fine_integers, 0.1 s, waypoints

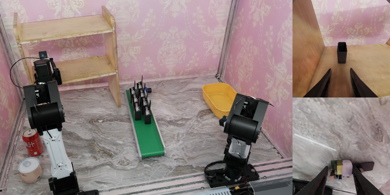R 120 -388 18, 14 1 -99, 42 -91 5, 60. L 507 373 251, 97 8 -22, 8 -100 0, 46. Camera -587 152 852, 80 -16 -58, -20 -98 0
12043,-38811,1787,30424,6740,2127,5973,50734,37339,25053,-24079,-1023,-19347,4580

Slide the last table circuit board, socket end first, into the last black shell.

12000,-38757,1806,30462,6587,2136,6028,50888,37026,26112,-23899,-740,-19753,4616
